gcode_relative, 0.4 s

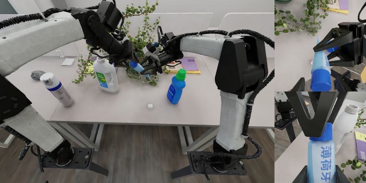R 355 1 192, -24 91 -35, 94 30 14, 41. L 334 43 244, 28 -55 -78, -11 -83 55, 50. Camera -86 2 548, 64 3 -77, 3 -100 -1

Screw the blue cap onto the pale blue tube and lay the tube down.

T1 G91 G1 X0.0 Y0.0 Z0.0 A0.0 B0.0 C0.0 S0.0
T2 G91 G1 X-0.3 Y0.1 Z-0.5 A-0.1 B-0.2 C0.1 S38.5
